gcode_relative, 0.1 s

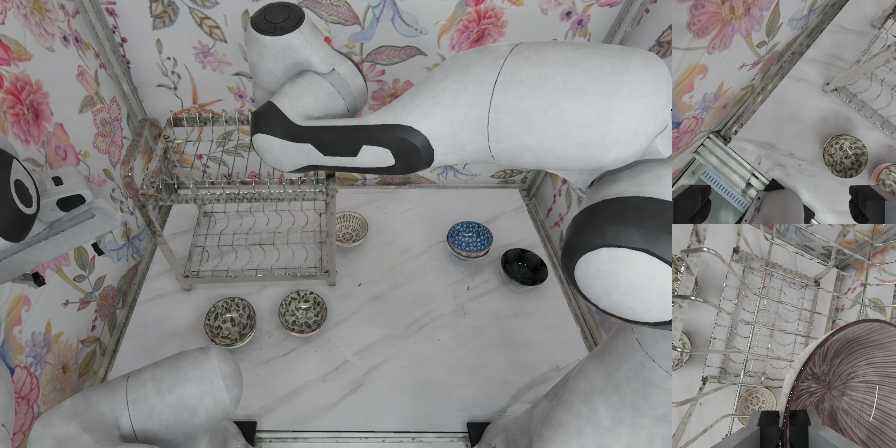R 462 155 413, 32 10 -94, 91 25 33, 5. L 201 470 386, 0 0 -100, 64 -77 0, 78. Camera -129 54 880, 64 0 -77, 0 -100 0

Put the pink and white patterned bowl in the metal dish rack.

T1 G91 G1 X0.0 Y0.0 Z0.0 A0.0 B0.0 C0.0 S0.0
